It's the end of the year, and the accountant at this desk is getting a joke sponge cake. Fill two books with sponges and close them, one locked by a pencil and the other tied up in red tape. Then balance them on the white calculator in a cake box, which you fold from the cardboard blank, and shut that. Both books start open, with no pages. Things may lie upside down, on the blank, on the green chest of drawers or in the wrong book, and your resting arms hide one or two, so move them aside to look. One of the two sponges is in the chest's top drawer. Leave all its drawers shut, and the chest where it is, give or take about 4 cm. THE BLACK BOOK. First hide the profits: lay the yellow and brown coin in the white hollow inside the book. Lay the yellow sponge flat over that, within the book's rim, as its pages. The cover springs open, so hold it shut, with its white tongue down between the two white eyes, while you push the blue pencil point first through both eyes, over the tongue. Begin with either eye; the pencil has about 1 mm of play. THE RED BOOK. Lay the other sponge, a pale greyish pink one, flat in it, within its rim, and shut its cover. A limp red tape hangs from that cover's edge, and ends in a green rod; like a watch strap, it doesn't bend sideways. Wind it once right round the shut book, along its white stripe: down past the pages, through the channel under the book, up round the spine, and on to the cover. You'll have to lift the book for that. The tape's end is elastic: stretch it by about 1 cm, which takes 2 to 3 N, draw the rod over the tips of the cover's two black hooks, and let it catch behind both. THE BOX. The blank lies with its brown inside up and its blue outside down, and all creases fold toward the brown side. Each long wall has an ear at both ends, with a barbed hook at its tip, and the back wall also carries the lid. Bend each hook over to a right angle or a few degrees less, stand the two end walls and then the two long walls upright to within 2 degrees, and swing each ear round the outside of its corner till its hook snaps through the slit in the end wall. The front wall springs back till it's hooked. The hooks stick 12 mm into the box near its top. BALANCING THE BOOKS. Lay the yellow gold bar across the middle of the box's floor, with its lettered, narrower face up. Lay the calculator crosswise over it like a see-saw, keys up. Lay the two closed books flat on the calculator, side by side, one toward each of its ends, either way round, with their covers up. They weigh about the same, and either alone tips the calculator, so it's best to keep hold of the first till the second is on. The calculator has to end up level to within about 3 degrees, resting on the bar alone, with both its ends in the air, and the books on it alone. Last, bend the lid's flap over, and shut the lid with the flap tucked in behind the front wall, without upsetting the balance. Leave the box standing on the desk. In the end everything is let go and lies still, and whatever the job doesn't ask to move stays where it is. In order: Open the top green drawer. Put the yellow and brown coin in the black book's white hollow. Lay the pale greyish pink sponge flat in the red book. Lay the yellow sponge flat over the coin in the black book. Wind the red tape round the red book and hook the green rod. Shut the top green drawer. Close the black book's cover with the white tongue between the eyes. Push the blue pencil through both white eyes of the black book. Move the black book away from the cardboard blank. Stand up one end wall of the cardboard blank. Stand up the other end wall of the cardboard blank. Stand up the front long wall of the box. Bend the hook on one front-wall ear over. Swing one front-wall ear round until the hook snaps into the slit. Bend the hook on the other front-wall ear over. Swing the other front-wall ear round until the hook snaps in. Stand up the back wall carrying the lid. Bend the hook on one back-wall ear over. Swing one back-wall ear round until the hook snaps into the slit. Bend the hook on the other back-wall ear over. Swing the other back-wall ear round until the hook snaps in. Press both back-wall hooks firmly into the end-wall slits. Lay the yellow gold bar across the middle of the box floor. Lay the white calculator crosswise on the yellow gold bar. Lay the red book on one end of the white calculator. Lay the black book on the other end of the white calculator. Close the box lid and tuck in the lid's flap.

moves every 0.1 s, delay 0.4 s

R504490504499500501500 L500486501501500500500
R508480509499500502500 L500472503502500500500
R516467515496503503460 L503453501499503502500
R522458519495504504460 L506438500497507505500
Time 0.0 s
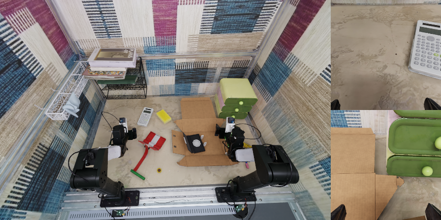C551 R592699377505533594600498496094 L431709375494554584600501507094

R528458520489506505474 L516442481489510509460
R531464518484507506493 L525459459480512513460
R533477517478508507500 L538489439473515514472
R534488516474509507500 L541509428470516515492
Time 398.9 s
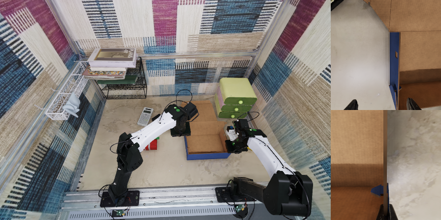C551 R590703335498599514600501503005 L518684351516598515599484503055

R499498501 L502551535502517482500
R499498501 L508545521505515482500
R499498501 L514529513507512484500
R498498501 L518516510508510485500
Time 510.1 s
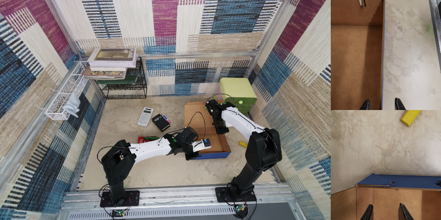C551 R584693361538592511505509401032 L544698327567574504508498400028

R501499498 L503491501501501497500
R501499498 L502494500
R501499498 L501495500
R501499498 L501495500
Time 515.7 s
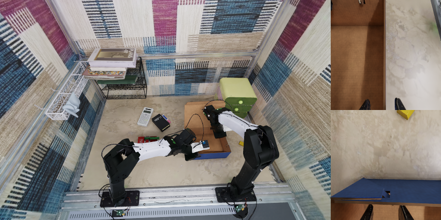C551 R584704360539592508505507400032 L545703328570571504506500400028

L500504500
L500504500
L500504500
L500504500
L500504500
R502500500 L500502500499500500473
R505500501501499500500 L500499500499500500473
R506500502 L500499499499500500490
R506500503
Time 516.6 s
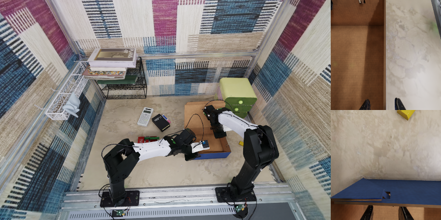C551 R584704360539592508506506400032 L545703328570571504506500400028

R504500503 L501500499
R502500503 L500502499
R501500501 L500502499
R500500500502501500500 L501502499
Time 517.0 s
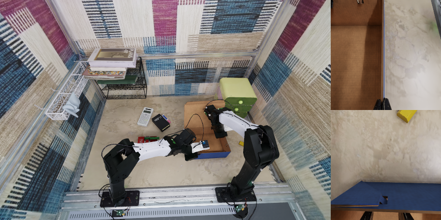C551 R586704360540592507506506400032 L545703328570571504506500400003

L501502499
L501502499
L501502499
L500502499
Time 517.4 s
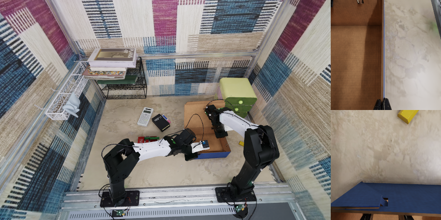C551 R586704360539592507507505400032 L545703328570571504506500400003

hold
L500502499
L501502499
L501502499
R501498501
R501497501
R501498500
R500498500
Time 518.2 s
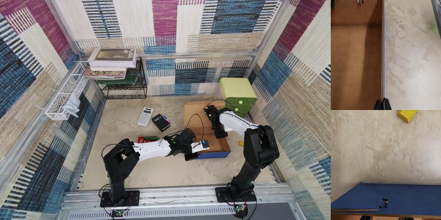C551 R586705360539592507506506400032 L545703328570571504506500400003

R500498500
R500498500
R500498500 L500502499
R501498500
R501498500
R500498500
L500502499
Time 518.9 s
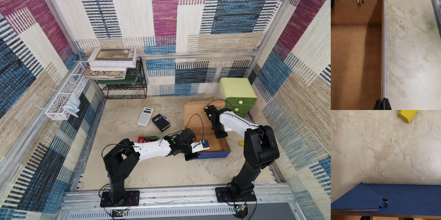C551 R586705360539592508505507400032 L545703328570571504506499400003

L500502499
R501499500500499500468 L500502499
R501499500499499500468 L500502499
R500499500499499500489 L500502499
L499502499
L499502499
L499502499
L499502499
